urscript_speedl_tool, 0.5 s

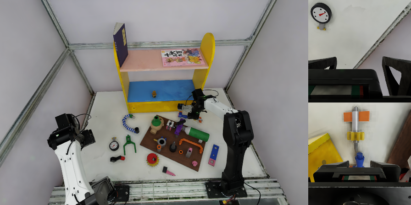R 238 816 575, -19 94 28, -30 21 -93, 45. L -363 660 304, -23 91 34, -87 -3 -50, 73. Camera 877, -1 76 65, 100 2 0

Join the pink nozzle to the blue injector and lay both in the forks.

speedl(in_tool([0.000, -0.001, 0.001, 0.00, 0.00, 0.00]), a=5) # right
rq_move(129) # right
speedl(in_tool([0.000, 0.000, 0.000, 0.00, 0.00, 0.00]), a=5) # left
rq_move(54) # left
